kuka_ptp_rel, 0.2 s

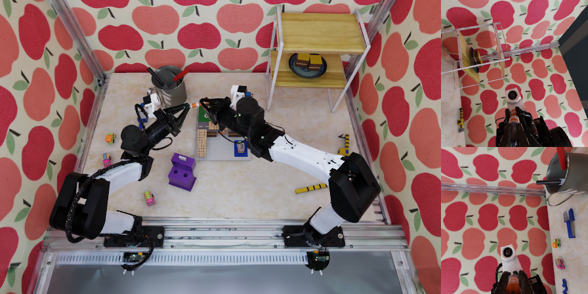R joints 45 89 62 20 -5 85, 347 57 306, 64 76 -12, -2 -14 -99, 11. L joints -15 78 28 67 34 -92, 337 116 297, 62 -75 23, -24 10 96, 5. Camera -177 -2 968, 48 1 -87, 0 -100 -1

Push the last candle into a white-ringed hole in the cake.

R: PTP_REL {A1 0.00, A2 0.00, A3 0.10, A4 -0.13, A5 0.01, A6 0.07}
R: GRIP(0.0)
L: PTP_REL {A1 0.00, A2 0.00, A3 0.00, A4 -0.04, A5 0.00, A6 0.07}
L: GRIP(25.9)
